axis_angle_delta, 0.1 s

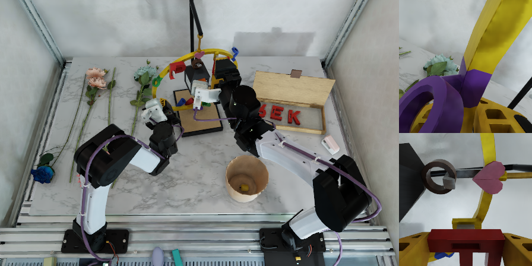R 421 -68 322, 95 30 4, -2 -8 100, 57. L 431 119 144, 98 22 4, 19 -91 37, 12. Camera -158 -9 950, 50 -1 -87, -1 -100 1

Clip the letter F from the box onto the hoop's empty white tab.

right position: 0.1 0.1 -0.2; rotation: -0.40 0.91 0.09 0.3; gripper: 1.6
left rotation: -0.67 -0.35 0.65 0.1; gripper: 0.0
